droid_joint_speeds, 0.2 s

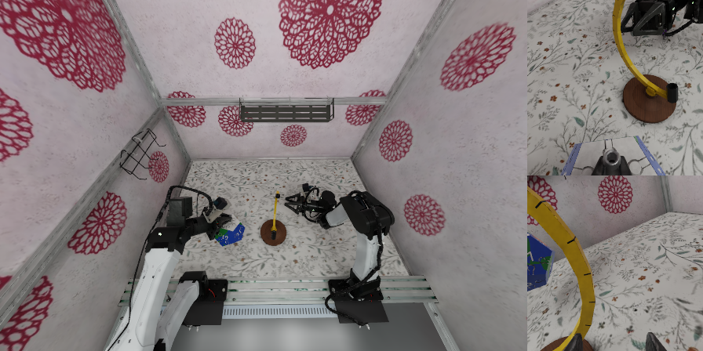R joints 14 120 39 79 -63 19, 349 -59 108, 21 98 -3, 91 -20 -36, 44. L joints 2 49 45 -49 44 40, 213 195 216, 47 -68 -57, -82 -58 1, 10. Camera -56 59 799, 64 0 -77, 0 -100 0

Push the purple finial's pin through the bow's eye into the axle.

[-0.06, -0.52, -0.12, -0.76, 0.20, 0.18, 0.53, 0.00, 0.00, 0.00, 0.00, 0.00, 0.00, 1.00]
